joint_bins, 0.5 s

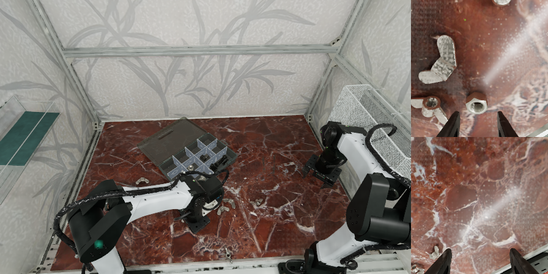R joints -15 91 75 -74 0 30, 266 -373 123, -1 1 -100, -70 -72 0, 59. L joints -56 98 62 -53 0 -1, 163 65 35, -1 0 -100, -81 -58 1, 36. Camera -120 36 816, 67 -3 -74, -5 -100 0

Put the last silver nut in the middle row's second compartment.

128 128 128 128 128 128 165 128 132 123 137 128 128 100
